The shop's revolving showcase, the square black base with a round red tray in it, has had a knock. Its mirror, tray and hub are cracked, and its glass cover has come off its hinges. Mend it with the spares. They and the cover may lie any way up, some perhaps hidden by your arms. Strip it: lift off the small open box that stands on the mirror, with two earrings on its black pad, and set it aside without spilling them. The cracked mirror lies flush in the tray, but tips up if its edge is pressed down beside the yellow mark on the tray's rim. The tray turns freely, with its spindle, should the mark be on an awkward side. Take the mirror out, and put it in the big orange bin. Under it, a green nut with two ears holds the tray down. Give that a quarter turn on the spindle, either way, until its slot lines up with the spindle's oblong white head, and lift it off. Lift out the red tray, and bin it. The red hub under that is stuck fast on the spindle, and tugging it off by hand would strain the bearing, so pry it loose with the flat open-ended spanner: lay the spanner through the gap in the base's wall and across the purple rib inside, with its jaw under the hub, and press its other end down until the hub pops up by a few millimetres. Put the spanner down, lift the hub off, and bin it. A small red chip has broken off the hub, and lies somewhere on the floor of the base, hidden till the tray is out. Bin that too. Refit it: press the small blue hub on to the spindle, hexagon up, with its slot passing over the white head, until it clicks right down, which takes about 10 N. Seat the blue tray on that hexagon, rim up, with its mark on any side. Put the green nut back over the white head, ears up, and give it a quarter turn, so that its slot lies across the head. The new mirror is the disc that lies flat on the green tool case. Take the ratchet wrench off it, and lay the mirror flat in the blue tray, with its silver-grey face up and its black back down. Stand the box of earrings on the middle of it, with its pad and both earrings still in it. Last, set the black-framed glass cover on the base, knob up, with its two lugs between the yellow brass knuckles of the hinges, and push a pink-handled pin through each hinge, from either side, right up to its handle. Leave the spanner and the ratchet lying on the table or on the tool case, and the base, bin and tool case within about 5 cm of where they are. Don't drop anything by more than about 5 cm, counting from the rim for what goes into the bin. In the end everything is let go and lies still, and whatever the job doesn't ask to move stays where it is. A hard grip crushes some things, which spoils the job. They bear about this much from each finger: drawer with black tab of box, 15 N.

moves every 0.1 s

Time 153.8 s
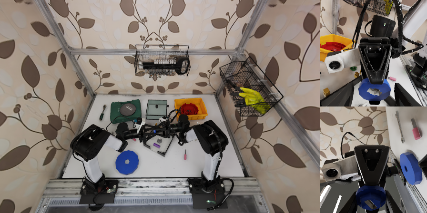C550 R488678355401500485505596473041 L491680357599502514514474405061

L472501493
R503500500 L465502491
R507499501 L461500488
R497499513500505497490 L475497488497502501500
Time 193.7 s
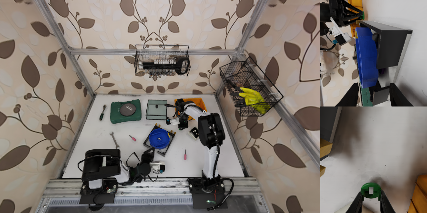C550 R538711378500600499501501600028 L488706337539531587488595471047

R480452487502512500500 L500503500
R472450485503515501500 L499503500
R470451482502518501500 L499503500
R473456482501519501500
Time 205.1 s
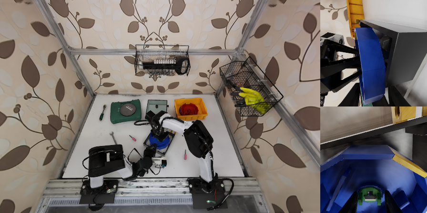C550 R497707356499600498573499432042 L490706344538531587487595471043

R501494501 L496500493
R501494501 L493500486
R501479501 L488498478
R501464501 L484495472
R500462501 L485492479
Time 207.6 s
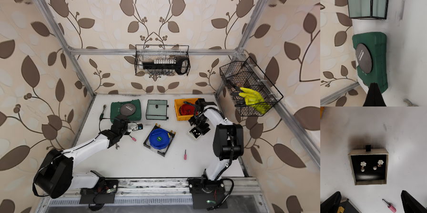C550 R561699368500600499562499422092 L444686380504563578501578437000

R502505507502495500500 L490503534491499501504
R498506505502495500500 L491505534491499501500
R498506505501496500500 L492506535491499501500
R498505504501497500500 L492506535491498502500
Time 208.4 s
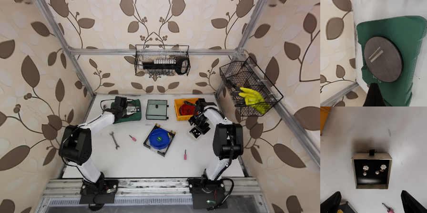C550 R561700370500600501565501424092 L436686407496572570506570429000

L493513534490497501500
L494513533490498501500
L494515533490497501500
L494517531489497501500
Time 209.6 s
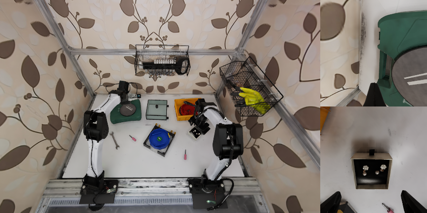C550 R561700370500600501566501424092 L432690435490579560511561422000

L498514504494498499500
L498514503494498499500
L499515502494498499500
L499514502494499500500
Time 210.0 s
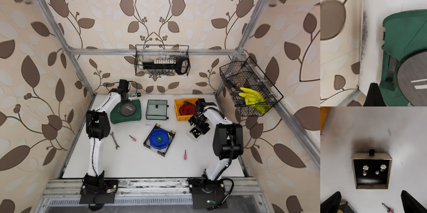C550 R561700370500600501566501424092 L432691438489580559512560421000

L500514499495499500500
L500513497495499500500
L500512495495499499500
L500512496496499499500
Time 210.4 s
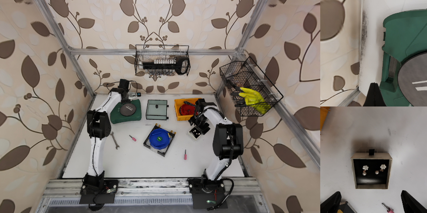C550 R561700369500600501566500424092 L432691438489581558512559420000

L500511497496499499500
L500512497496499499500
L500510497497500500500
L500507497
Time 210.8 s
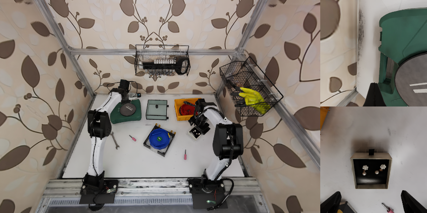C550 R561700369500600500566500424092 L431693438488582556512557419000

L501503498
L501502499
L500502499
L500502499
L500502499
L500502499
L500502499
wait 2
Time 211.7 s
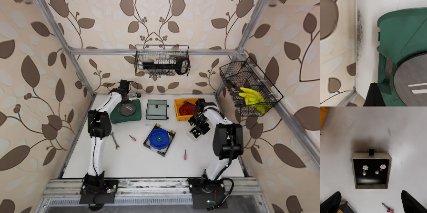C550 R561700369500600500566500424092 L432694437489582556512557419000

hold
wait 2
L499513501
L497527502
L498528502
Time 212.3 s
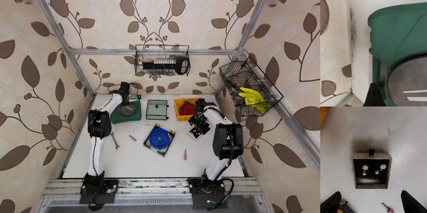C550 R561700369500600500566500424092 L431700436488584553512554417000

L498519505
L500507509504500499500
L500502509504500499500
L500501507
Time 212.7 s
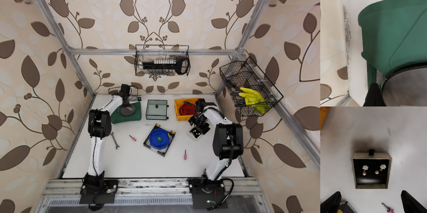C550 R561700369500600500566500424092 L431703437488583555512556418000

L500502505
L500503499
L501503495
L501502489
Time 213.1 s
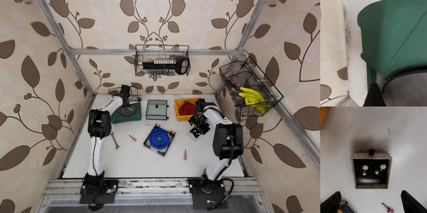C550 R561700369500600500566500424092 L431704437489582556513557419000

L502499484
L502498479
L501498474496500500500
L502499473496500501500
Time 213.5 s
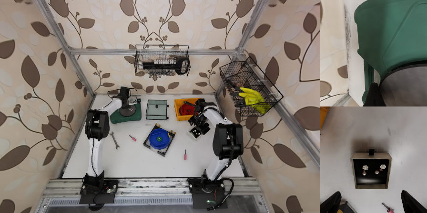C550 R561700369500600500566500424092 L430704435489580558513560421000

L504499474496500501500
L505499474497500501500
L506499474497500500500
L505499476497500500500
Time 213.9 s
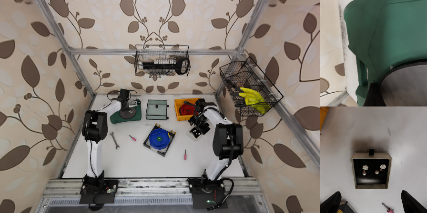C550 R561700369500600500566500424092 L431704429489580558513559421000

L505499480497500500500
L504499485497500500500
L504499487497500501500
L503499488496500501500
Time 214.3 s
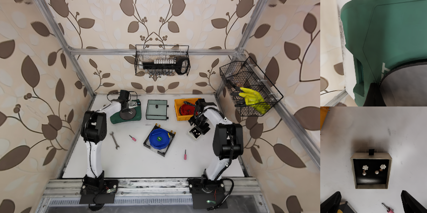C550 R561700369500600500566500424092 L431704427489580559514560421000

L503499489496500501500
L503492489496500500500
L503484490496500500500
L503472490497500500500
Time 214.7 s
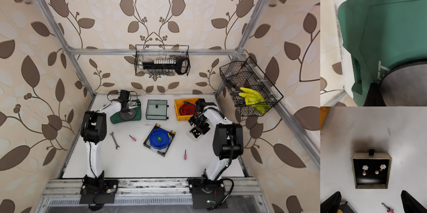C550 R561700369500600500566500424092 L431704425488582556513557419000

L503459493
L502457481504500500514
L502456472511500500508
L501461469514500500500
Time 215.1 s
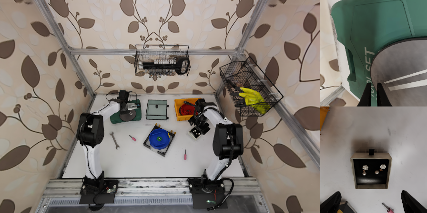C550 R561700369500600500566500424092 L431700415488584553512554416008

L503465472519500501505
L503468478523499501508
L502472481522498501505
L503470482525498500510
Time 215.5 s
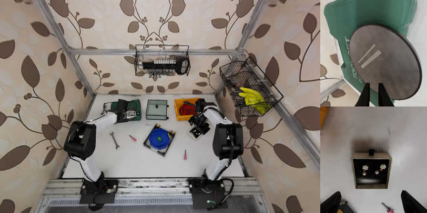C550 R561700369500600500566500424092 L432699401487579560509561422016

L503467484529498500509
L503469487527498500505
L505471489529498500500
L507472491532497500500
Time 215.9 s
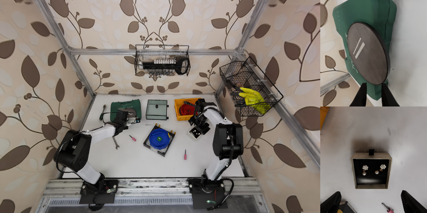C550 R561700369500600500566500424092 L433699390486567572506574433023

L508480489534497500500
L510481493534497500500
L507473506530497499500
L507472514528496498500
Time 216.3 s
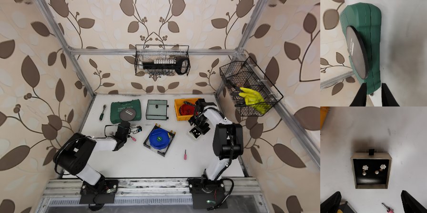C550 R561700369500600500566500424092 L436703383485554583503584446023

L506476515525496498500
L507485511523497499500
L506489508520498499500
L505485509519498498500
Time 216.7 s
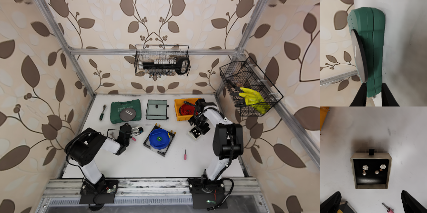C550 R561700369500600500566500424092 L437705384484541590501591459023

L503480511517498497500
L502480513514498497500
L501482512511498497500
L500487511509498498500
